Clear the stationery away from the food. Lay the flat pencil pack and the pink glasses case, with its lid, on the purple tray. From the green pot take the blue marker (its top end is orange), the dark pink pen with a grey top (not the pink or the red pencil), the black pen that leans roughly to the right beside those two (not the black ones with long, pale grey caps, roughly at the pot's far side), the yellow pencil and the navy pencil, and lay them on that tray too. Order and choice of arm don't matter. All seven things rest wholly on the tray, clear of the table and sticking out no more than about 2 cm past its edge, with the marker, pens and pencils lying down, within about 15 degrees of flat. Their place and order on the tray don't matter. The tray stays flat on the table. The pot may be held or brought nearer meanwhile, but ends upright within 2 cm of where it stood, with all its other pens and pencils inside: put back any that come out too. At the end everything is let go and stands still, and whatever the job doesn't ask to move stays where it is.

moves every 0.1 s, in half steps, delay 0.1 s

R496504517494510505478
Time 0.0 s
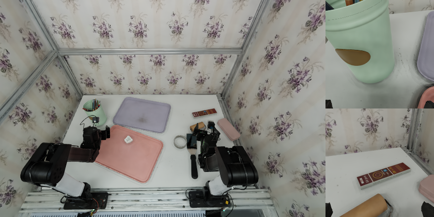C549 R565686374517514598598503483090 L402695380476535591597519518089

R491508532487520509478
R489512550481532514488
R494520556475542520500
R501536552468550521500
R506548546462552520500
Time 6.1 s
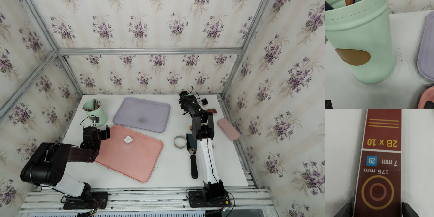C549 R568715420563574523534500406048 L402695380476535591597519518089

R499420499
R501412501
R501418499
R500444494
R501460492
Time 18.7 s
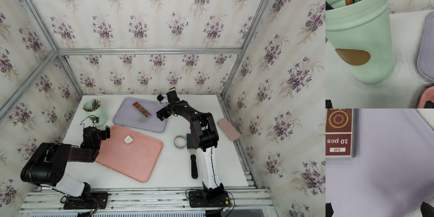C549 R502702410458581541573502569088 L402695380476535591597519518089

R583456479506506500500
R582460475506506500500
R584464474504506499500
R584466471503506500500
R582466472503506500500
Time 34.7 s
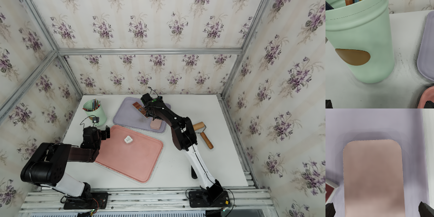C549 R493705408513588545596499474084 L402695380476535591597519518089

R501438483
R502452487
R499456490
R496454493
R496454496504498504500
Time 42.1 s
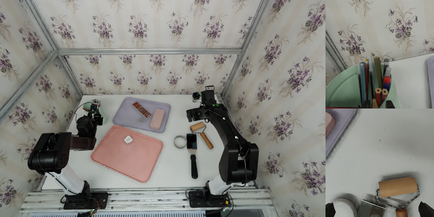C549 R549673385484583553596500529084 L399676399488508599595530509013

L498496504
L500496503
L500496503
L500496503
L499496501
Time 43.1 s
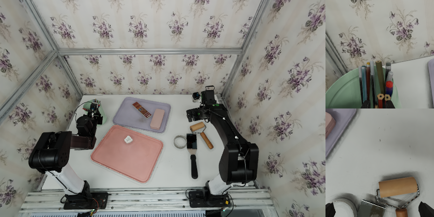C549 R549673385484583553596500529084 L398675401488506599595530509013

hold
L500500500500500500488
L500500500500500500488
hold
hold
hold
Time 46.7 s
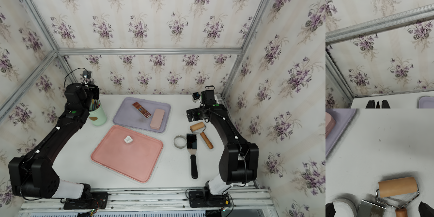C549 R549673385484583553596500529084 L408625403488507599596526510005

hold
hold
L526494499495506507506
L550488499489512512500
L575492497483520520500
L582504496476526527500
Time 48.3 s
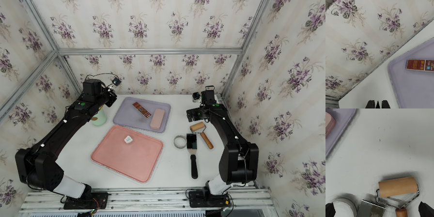C549 R549673385484583553596500529084 L435641401517545588573554458005

L551610495462542536500
L551610492462540536500
L550610490462540536500
L549610489462540536500
L546612486461540535500
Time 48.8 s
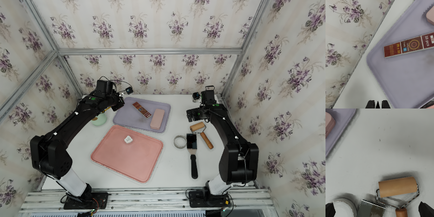C549 R549673384484583553596500529084 L444657401524565572549556433005

L544612483461540535500
L542612481461540535500
L541612480460540533500
L541614480458540534500
L538614477458540534500
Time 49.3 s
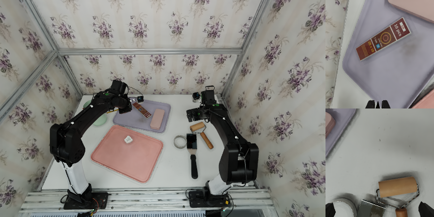C549 R549673384484583553596500529084 L452670400523580555524550417005

L536616474458540537500
L532618469457538539500
L529618469457538539500
L525622467455536540500
L512622465460530533500
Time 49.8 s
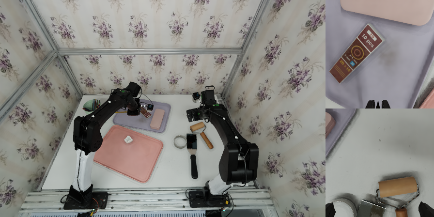C549 R549673384484583553596500529084 L464687401516593533494535406005

L502622463464524529500
L488612462470516521500
L486598472479510513500
L487590479484506509500
L490592480485504508500
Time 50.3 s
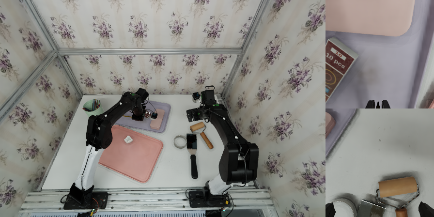C549 R549673384484583553596500529084 L466702398507598521480522405005

L491572484488504505500
L491562484488504505500
L488552481487502506500
L490548480487502506500
L489548478487502506518
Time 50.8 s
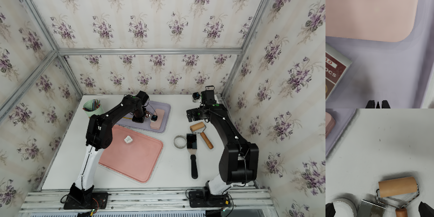C549 R549673384484583553596500529084 L466706399507597521479523405005

L486548478484502506518
L489542478486502505512
L493532483488502505500
L498518486493502501500
L499506493
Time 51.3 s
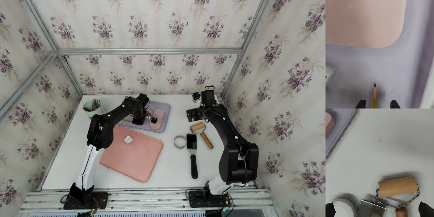C549 R549673384484583553596500529084 L465712397505598517478518404022

L500478494
L502450496
L503416497
L504384502
L503386500
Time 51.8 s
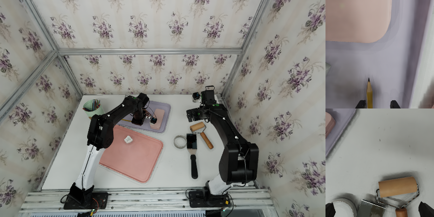C549 R549673384484583553596500529084 L465707396505599515478516404022

L498406491
L493450483
L493480483493500504500
L497496487494500502500
L499498496
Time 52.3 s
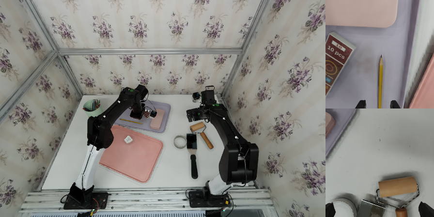C549 R549673384484583553596500529084 L465694396505599516478517404022

L501492501
L503490503
L503490503
L503492503
L501496501
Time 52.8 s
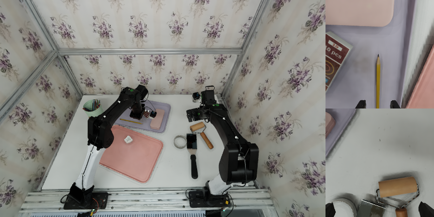C549 R549673384484583553596500529084 L465694395505599515478516404022

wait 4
L501498504
L497498511506494500500
L492500521510488502500
L484506533517480504500
L475508544524472506500
L464504556531464507500
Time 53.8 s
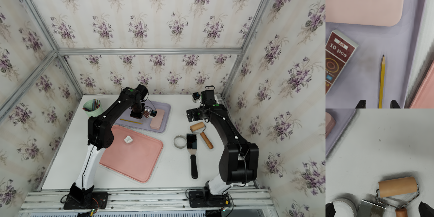C549 R549673384484583553596500529084 L465695397504598518481519404022

L458482570542454505500
L450458585554446500500
L439446588562440498500
L434438591568434496500
L427434589574430493500
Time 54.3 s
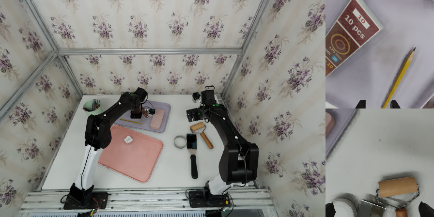C549 R549673384484583553596500529084 L459700405494594533500533405022

L424428586579426489500
L416422577583422485500
L409412570589420483500
L404404558593418479500
L402396544596418476500
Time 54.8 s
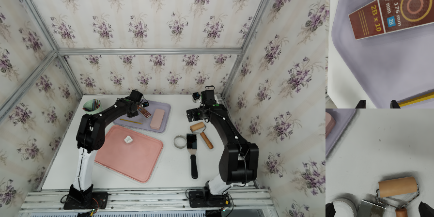C549 R549673384484583553596500529084 L445697416476576560538564434022

L400390529598420472500
L399388515600422471500
L397386498601424469500
L399390485600426468500
L403394472597430468500
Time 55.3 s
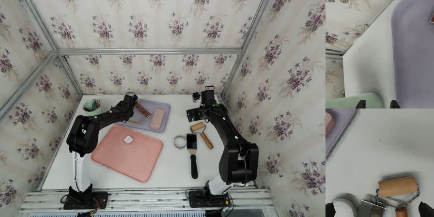C549 R549673384484583553596500529084 L430690417456552573561577482022

L407398462593436469500
L412404455588440470500
L419410451582446472500
L428420452575452476500
L438430451565458480500
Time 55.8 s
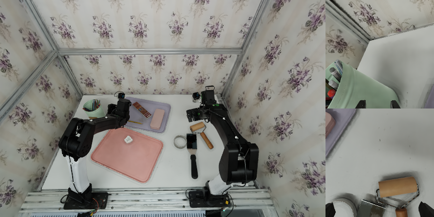C549 R549673384484583553596500529084 L416681411436527572569562538022

L447438456555466483500
L458444465543472486500
L467450475533480489500
L474456480526484493500
L478464482520488496500
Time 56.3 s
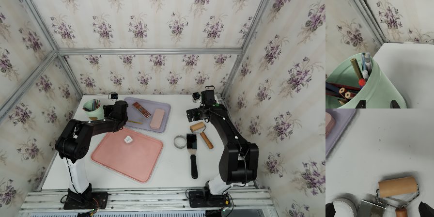C549 R549673384484583553596500529084 L411677407429518568567547557022

L478468482517488495500
L480468483516488497500
L482470486514490498500
L489480491510494499500
L495494494
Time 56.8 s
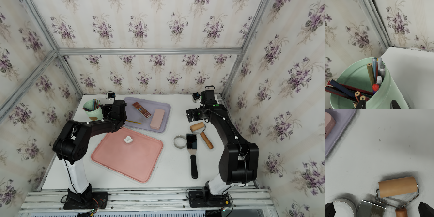C549 R549673384484583553596500529084 L408673405426514566565541564022

hold
L500504500
L501504501
L501504501
L501504501
L501504501
L501504501
L501504501
L501504501
L501504501
L498508504503500489495
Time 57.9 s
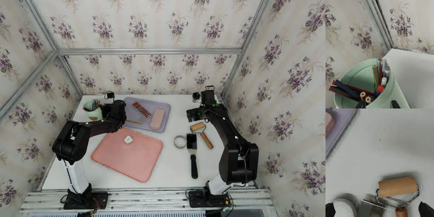C549 R549673384484583553596500529084 L408672404426513566564540565022

L495510507511498477495
L492512512516496464494
L493506517524494455500
L492500521524496460500
L489502523519498470500
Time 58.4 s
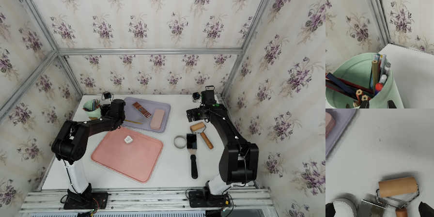C549 R549673384484583553596500529084 L406675405426519565567530568015

L486502520512498481500
L489496521508500488500
L495496518506500492500
L496498517503502495500
L495498515
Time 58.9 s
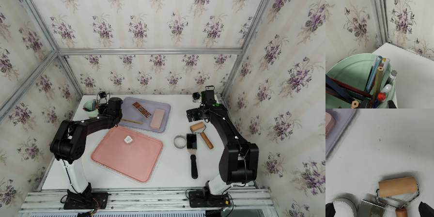C549 R549673384484583553596500529084 L402675407427523564568517571015

L496498514
L493498517
L495498521
L496496520
L499498517
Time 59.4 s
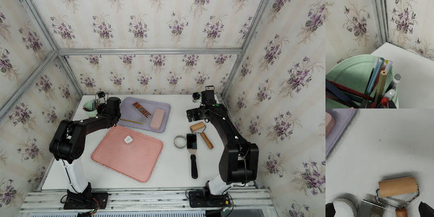C549 R549673384484583553596500529084 L400676408427524565569516571015

L503500516
L505500514
L505500514
L505500514
L503500513
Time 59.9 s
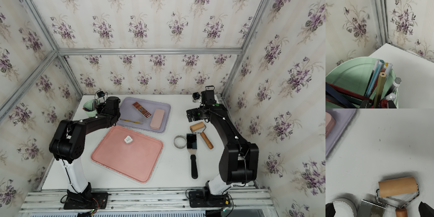C549 R549673384484583553596500529084 L400675409428524565569515571015

L502502509
L501502504
hold
hold
hold
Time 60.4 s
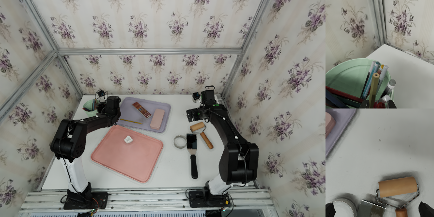C549 R549673384484583553596500529084 L400675410428524565569515571015

L497502503
L496504504
L496504504
L497502503
hold
hold
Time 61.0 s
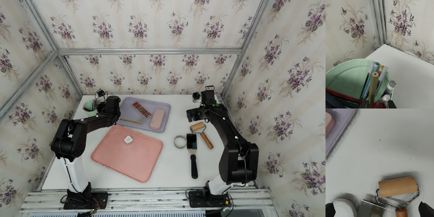C549 R549673384484583553596500529084 L400676411428524565569515571015

hold
L501498501494504508500
L503496503485506516500
L507496505477510526500
L508496506471514531500
L508494506470514535500
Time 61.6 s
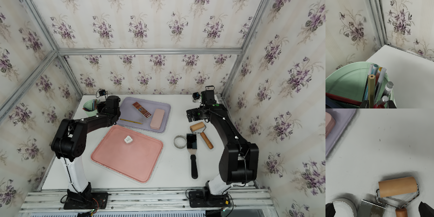C549 R549673384484583553596500529084 L400675411428523566570525567015

L511494506468516536500
L507498507474514531500
L504502510479510524500
L498506510486508515500
L494508511491504508500
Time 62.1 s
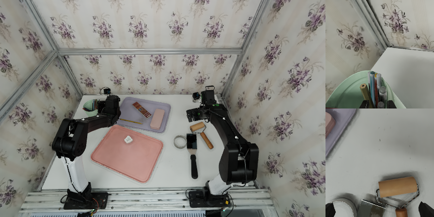C549 R549673384484583553596500529084 L400674413430520568568547556015

L492504509
L497498505
hold
hold
hold
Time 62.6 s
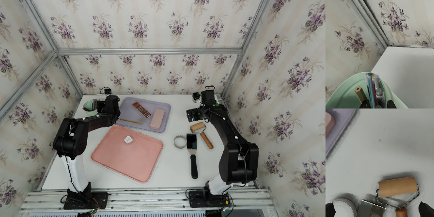C549 R549673384484583553596500529084 L399675414430521568567551554015

L501496501
L500496503
L500496503
L500496503
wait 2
L500502500500500500485
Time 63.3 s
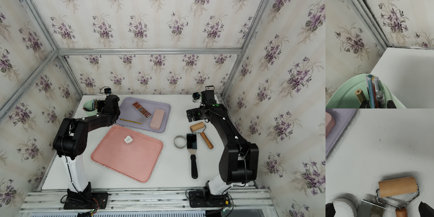C549 R549673384484583553596500529084 L399675415430520568568550554015

L500500500500500500485
hold
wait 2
L504486502501500499496
L511472503502500496496
L517458507
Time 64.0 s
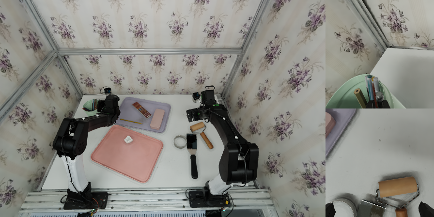C549 R549673384484583553596500529084 L400675415430520569568550554005

L521450505503500495496
L524446503
L526442499
L533430498
L536420498
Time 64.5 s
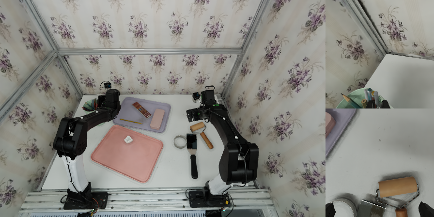C549 R549673384484583553596500529084 L402666418431521569569548555005

L537412497503498497496
L536410492501498499496
L539410490503500500496
L540410488503500503496
L543406486503500503496
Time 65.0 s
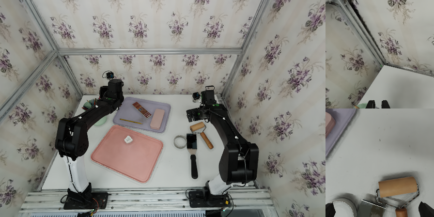C549 R549673384484583553596500529084 L410650422432519571570545555004

L548400484504500504496
L549402483502500506497
L551414482498500507496
L542442484494500508496
L533464486490500509496
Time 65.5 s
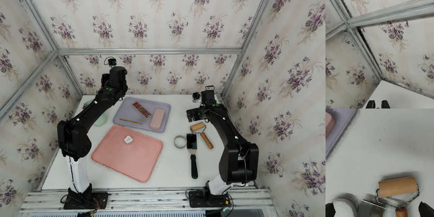C549 R549673384484583553596500529084 L419628421434513574572538558004

L518494490487498509497
L509508492487498509497
L503516492488498508497
L505514493491498505497
L505512493493498504497
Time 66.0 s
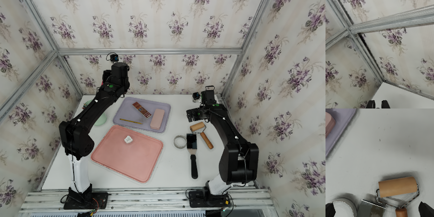C549 R549673384484583553596500529084 L422622421434512574572541557004

L505512493493498504497
L506510495496498504496
L504506496
L503504497
hold
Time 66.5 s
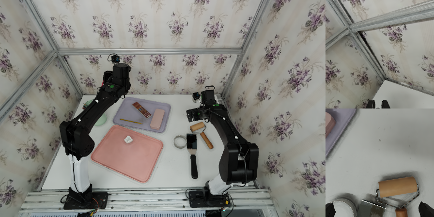C549 R549673384484583553596500529084 L423623420433513574570543556004

hold
L500504500
hold
hold
hold
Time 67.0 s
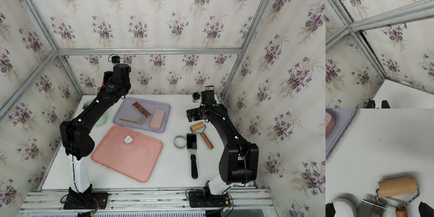C549 R549673384484583553596500529084 L423624420433513573570544556004

hold
hold
hold
hold
hold
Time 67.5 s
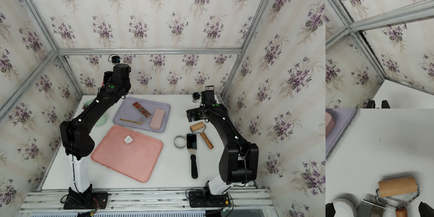C549 R549673384484583553596500529084 L423624420433513573570544556004

L516498494493510504506
L532498488484520509500
L551494479474530513500
L558484469471536515500
L559474461471540515500
L555468459471540515500
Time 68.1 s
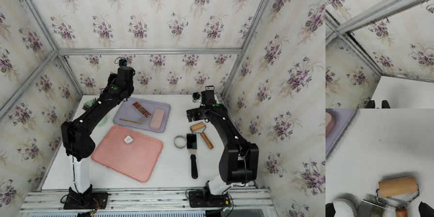C549 R549673384484583553596500529084 L431628419442519579572556541005

L552478462468542515500
L550492466465542518500
L550502469465542518500
L546504467466542516500
L542506466469542514500
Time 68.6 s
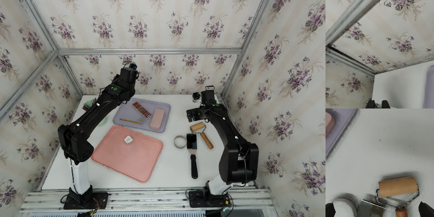C549 R549673384484583553596500529084 L442631414458532585571570509005

L539508465471544512500
L537518467469544514500
L536536468468544515500
L536552471465544515500
L534562472464544516500
